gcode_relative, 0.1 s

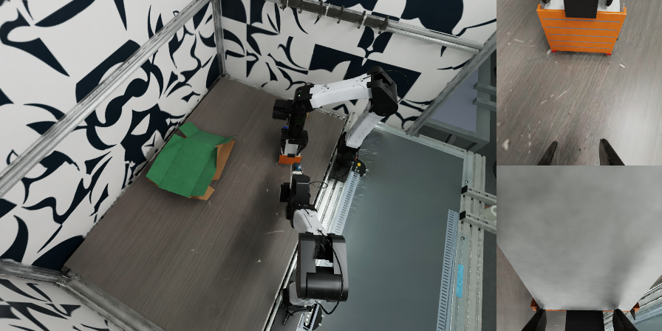R 216 -194 92, -11 33 -94, -94 -34 -1, 54. L 160 -68 62, 30 -66 -69, -92 -40 -1, 35. Camera 127 384 944, 22 -45 -87, -90 -44 0

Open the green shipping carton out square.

T1 G91 G1 X-0.6 Y-0.2 Z10.4 A0.0 B0.0 C0.0 S54.5
T2 G91 G1 X7.1 Y4.5 Z1.6 A-1.2 B1.5 C3.6 S35.7
